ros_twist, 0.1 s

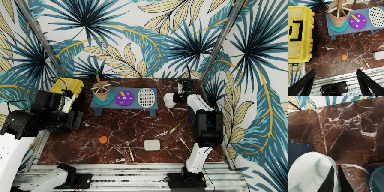R 481 -307 107, 57 11 -81, -2 -99 -15, 10. L 220 255 304, 55 -11 -83, -18 -98 1, 91. Camera -115 -56 882, 62 -2 -78, -1 -100 2

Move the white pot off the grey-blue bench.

right_twist: {linear: {x: -0.003, y: 0.000, z: -0.079}, angular: {x: 0.00, y: 0.00, z: 0.00}}
right_gripper: {position: 0.000}
left_twist: {linear: {x: 0.000, y: 0.000, z: 0.000}, angular: {x: 0.00, y: 0.00, z: 0.00}}
left_gripper: {position: 0.091}
